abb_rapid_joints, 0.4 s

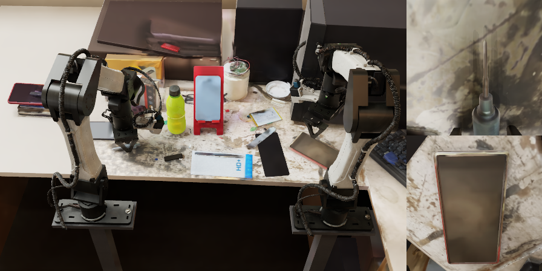R joints 1 84 63 -68 0 -51, 246 -304 113, 1 0 -100, 79 -62 1, 93. L joints -12 93 47 -44 0 63, 244 258 16, 1 0 -100, -97 -25 -1, 33. Camera -661 4 1019, 69 2 -73, 3 -100 0
T_ROB_R: MoveAbsJ [1.2,84.1,62.8,-68.0,-0.3,-50.8], vmax, fine, tool0;
T_ROB_R: g_MoveTo 93.1;
T_ROB_L: MoveAbsJ [-11.9,92.9,47.1,-43.8,0.0,63.3], vmax, fine, tool0;
T_ROB_L: g_MoveTo 32.9;

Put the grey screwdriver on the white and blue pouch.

T_ROB_R: g_MoveTo 94.0;
T_ROB_L: MoveAbsJ [-11.6,92.9,47.4,-44.7,0.0,64.2], vmax, fine, tool0;
T_ROB_L: g_MoveTo 33.7;
